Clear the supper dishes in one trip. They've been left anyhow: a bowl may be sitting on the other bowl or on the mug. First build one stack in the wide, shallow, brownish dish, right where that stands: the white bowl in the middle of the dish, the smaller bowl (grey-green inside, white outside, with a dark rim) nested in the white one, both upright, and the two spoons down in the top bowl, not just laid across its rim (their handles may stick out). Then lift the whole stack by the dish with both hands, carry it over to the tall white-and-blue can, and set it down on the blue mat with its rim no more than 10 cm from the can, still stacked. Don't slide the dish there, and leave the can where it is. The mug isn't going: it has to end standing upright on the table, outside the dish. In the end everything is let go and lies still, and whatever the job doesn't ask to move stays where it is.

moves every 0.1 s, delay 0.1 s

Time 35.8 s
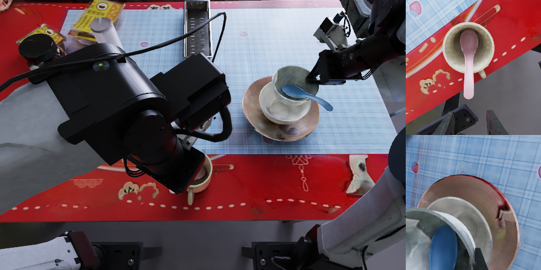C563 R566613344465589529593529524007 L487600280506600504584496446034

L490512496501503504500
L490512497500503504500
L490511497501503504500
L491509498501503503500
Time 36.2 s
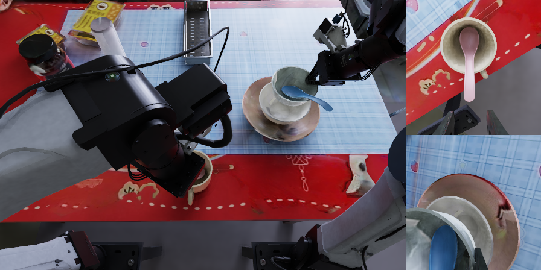C563 R565614344466589529593528523007 L487602279505600503584497445034

L491507498501503503500
L492504498501502503500
L492504498501502503500
L492504498501502503500
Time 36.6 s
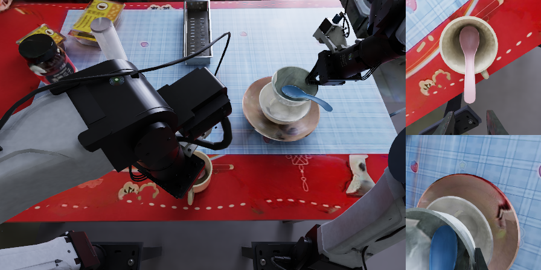C563 R565613344466589529593528523007 L487603279504600503583498444034

L492504499501502503500
L492504499501502503500
L492504499501502502500
L492504499
L492504498
L492504498
L492504498
L492504498
L492504498
L493502499
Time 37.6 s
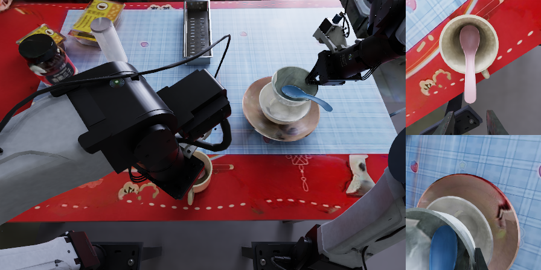C563 R565613344466589529593528523007 L486604279504600503583498444034

L496500500
L497500501
L498501500
L498501500
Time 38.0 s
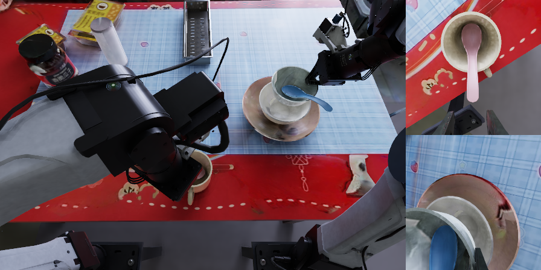C563 R565613344466589529593528523007 L485604279503600503582500443034

L498501500
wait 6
R499515499 L502512501
R498530498498500500494 L504525502501499500500
R497530496496500501494 L503524501
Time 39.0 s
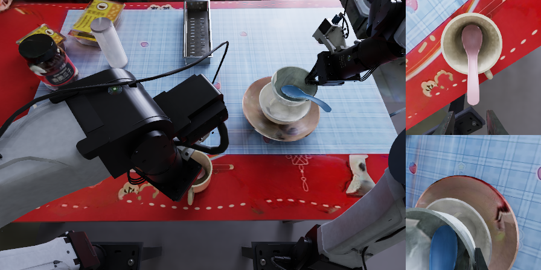C563 R565617344466589531593527524007 L486608280504600505582499443034

R498534495495501501494 L500527500498498502500
R499540498496501501494 L501532500498498503500
R499538496495501501494 L499530499497498503500
R499532495493501502494 L498524498497499504500
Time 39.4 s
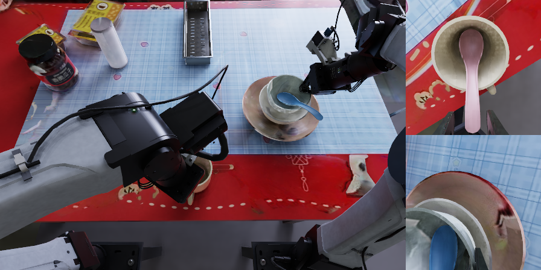C563 R565624344467589531593527524007 L486617280503600505582500443034

R500526495493500501494 L500514499498499502500
R501524496494500501494 L500510500
R501522496494500501514 L500508500498499502495
R501522495494500501507 L500507500498499502495
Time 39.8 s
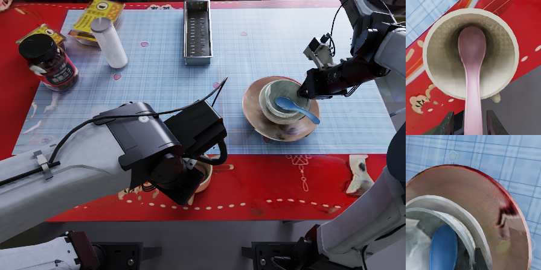C563 R565626343466589530593527524009 L486619280503600505582500443033

R505506495496500500500 L501506499498499502467
R509492493498500500500 L501505499498499502470
R513480493500501499500 L500505500498498502486
R521473493500500502500 L500505500498499502486
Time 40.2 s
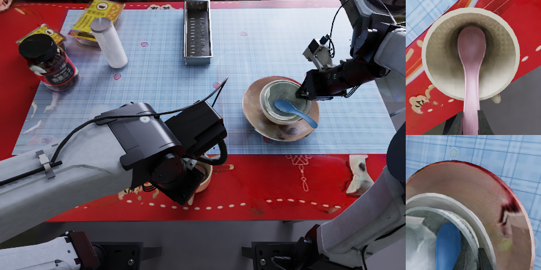C563 R564626341466590527593528523013 L486619280503600504582500443015

R530469495501500505500 L500505500498499502486
R540482500502499509510 L501495499499499500490
R544497504502498512510 L502485499501498499490
R545514506500498515505 L503476500502498497490
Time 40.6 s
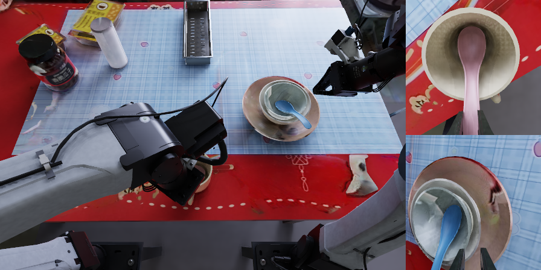C563 R575615339460587528591535520023 L485619279502600504582500443015

R541523506499497518508 L503463499505498494490
R537521507500497519508 L504453498507498492490
R529515508502496516500 L505456499507498492490
R511521512503497515508 L504455499507498493490
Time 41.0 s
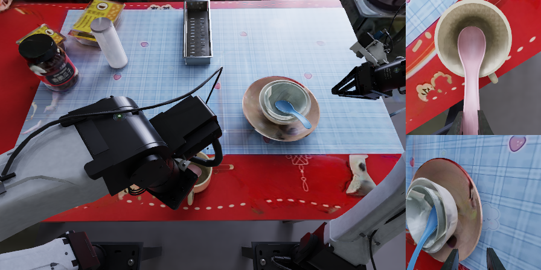C563 R587619339445580524583553517030 L484608277506599508582500443015

R495529514503497516508 L501455497507498494490
R489531511501498516500 L502458498507498494490
R493525508500499512500 L514461507508497493490
R496516506500499507500 L523466514507497495490
